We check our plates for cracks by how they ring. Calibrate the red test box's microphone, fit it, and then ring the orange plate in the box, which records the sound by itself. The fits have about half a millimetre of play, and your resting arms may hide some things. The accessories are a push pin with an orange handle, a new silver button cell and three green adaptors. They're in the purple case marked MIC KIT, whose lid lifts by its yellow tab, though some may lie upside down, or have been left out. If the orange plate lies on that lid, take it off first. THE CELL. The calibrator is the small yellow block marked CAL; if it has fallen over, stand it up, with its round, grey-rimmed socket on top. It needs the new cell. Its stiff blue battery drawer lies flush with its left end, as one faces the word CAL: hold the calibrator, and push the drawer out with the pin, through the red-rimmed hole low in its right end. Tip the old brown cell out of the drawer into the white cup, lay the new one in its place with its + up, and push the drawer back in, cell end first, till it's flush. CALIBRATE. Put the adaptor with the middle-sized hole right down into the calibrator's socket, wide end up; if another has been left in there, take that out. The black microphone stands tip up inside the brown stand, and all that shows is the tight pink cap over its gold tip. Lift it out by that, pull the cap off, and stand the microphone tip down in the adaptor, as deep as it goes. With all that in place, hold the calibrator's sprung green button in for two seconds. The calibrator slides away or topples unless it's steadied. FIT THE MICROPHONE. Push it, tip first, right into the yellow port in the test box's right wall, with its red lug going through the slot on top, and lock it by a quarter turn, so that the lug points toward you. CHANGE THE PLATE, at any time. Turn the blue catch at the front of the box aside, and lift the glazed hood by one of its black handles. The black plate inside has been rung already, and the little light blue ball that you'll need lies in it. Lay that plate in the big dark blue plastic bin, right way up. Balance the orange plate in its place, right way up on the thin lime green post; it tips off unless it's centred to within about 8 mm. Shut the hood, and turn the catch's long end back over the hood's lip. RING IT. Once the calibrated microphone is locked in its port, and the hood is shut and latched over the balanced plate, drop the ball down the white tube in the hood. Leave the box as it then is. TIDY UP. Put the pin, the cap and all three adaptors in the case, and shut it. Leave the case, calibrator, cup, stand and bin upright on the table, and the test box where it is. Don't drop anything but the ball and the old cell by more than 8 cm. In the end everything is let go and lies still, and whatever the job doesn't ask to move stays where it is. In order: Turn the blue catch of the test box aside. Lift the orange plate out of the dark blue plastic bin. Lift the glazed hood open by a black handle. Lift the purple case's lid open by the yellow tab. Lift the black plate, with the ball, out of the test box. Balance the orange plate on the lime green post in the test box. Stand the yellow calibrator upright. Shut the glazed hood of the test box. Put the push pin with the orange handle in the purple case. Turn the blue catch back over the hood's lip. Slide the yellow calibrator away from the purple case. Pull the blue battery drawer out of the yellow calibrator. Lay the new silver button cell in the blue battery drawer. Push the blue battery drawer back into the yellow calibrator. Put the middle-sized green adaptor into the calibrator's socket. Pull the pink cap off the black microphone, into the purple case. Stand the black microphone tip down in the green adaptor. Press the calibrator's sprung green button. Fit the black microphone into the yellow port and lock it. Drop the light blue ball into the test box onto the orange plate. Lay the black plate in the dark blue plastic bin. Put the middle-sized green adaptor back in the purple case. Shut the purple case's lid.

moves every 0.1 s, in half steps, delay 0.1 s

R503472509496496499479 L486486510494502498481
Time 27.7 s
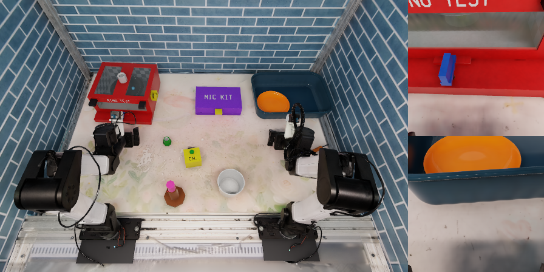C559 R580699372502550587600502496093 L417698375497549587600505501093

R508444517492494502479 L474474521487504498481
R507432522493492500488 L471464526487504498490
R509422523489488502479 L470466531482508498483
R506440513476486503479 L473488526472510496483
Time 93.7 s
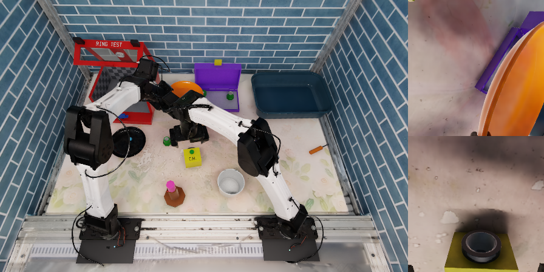C559 R484695352499600498598502521090 L463683401542579544555439557004

R516496472484502495500 L427428505523460491497
R512496479489502495500 L427430502523460491497
R510496481491502496500 L428438496520464492497
R507498486492500497500 L423432497522460493497
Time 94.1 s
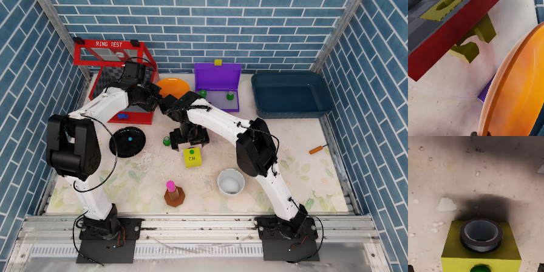C559 R485695350500600494598501520090 L452679398534577553543437565004

R507498490494500498500 L420430498523460494497
R503500495 L427436495523462494497
L421436493523460494497
L416434493523460494497
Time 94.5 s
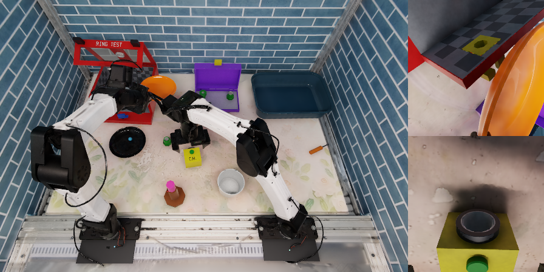C559 R486695348501600492598500520090 L441674394525575561530434569004

L423438493520462494497
L419436492522460495497
L417440491522460495497
L425446491520464494497
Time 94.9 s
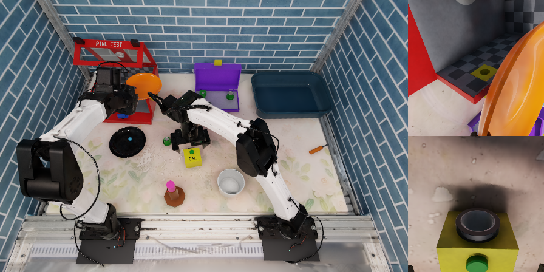C559 R486695348501600492598500520090 L429670391514572568516431570004

L419466506519464496497
L418486523517464497497
L420500531517466497497
L435514548516474498497
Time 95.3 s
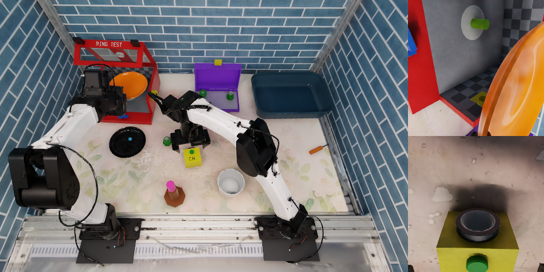C559 R486695348501600492598500520090 L418669391503570571503429570004

L453530565514484500497
L464540577514490500497
L474518562516494501497
L477502564521496502497
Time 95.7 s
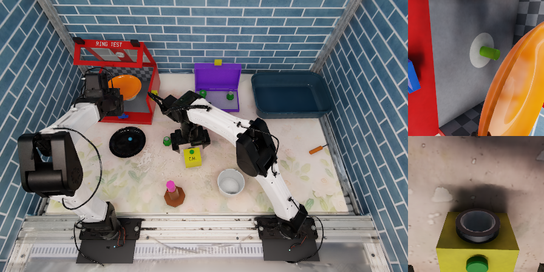C559 R486695348501600492598500520090 L412682398500573568498432573004

L480486566523498501497
L481490569523498501497
L483492563521498502497
L489490550519500500497
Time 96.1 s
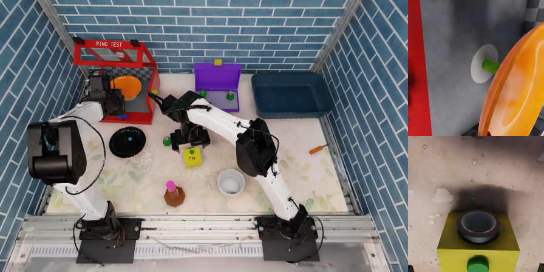C559 R486695348501600492598501520090 L411688403499572570498430572004

L493484543519500500497
L495480540519500500497
L496478536519500500497
L497480534516500501497
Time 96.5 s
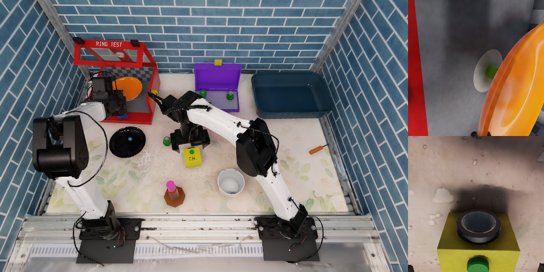C559 R486695348501600492598501520090 L410691406499571570498430571004

L498482532516500501497
L499484531514500500497
L500484529514500500497
L498476528514500500497
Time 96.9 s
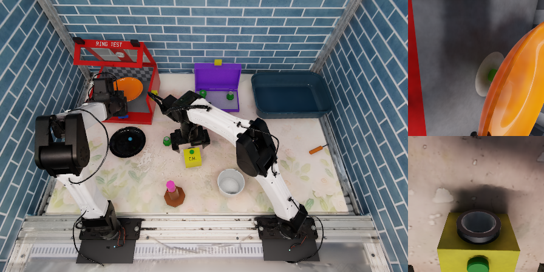C559 R486695348501600492598501520090 L410693407499571570498430571004

L498472525516500501497
L498470525516500501497
L498470525514500500497
L497472522514500500497
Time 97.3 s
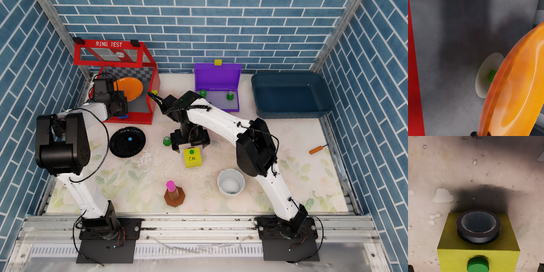C559 R486695348501600492598501520090 L410693407499571571498429570004

L498472521514500500497
L500474519512500500497
L500480514509500501497
L501486510
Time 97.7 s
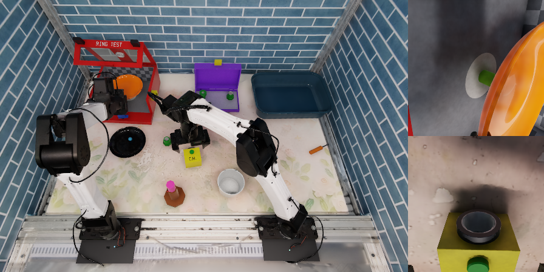C559 R486695348501600492598501520090 L410691409499567574498426567004

L499492504
hold
hold
hold
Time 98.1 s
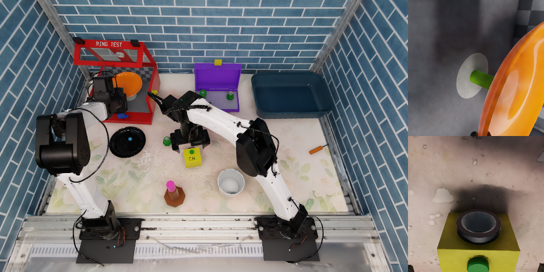C559 R486695348501600492598501520090 L410690410499566575498425566004

R499516497500502500500 L499510497496500499497
R501530496500504500500 L499518497
R502540494 L498524496494498498497
R499534497502506501500 L498528496494498498497
R494522501503506502500 L499526497494498498497
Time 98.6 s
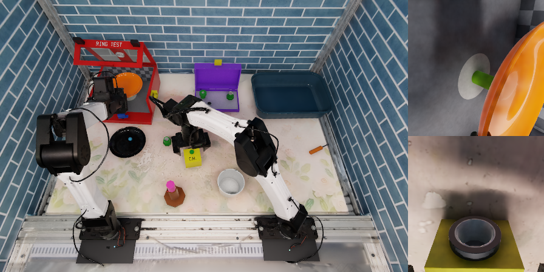C559 R486700348503600490598499520090 L410691410499567575498425567004

R493516503503508502500 L499520497
R496514502503508502500 L499516497
R498518499502508501500 L499514497
R502516497500506500500 L498516496
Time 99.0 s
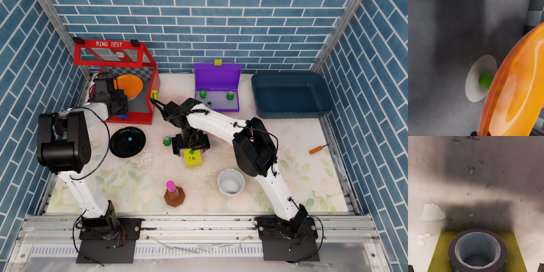C559 R486703348501600491598500519090 L410693410499568574497426568004

R499508497 L499520497
L499524494
L500524493
L500522493
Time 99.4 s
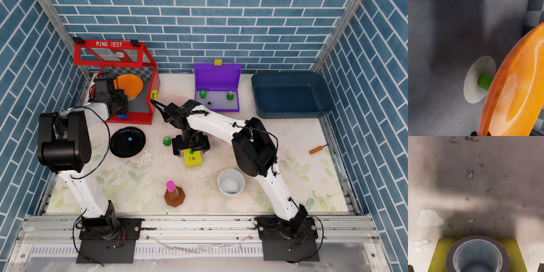C559 R486705348501600492598501518090 L410693411499567574497426567004

R502502497 L501520491
L499520490
L499522490493500500497
L499522490493500500497
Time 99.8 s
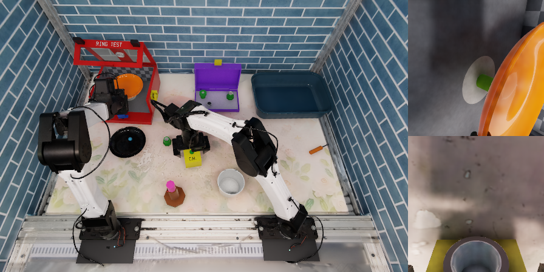C559 R486705348501600492599500517090 L410693411499567574497426567004

L499520490
L499516490
L499512490
L500510493
